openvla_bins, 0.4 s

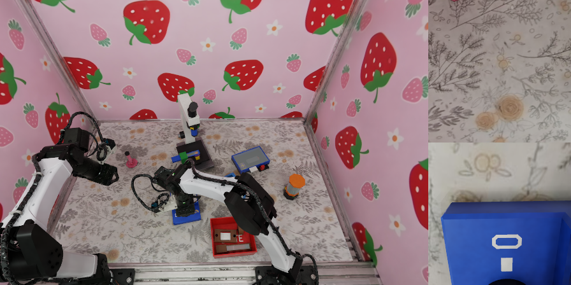R -109 264 878, -2 64 76, -20 -75 63, 10. L -384 120 824, 12 35 93, 94 25 -22, 68. Camera 884, -1 -64 -77

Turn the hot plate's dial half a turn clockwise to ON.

129 128 128 128 129 129 80 128 128 128 128 128 128 183
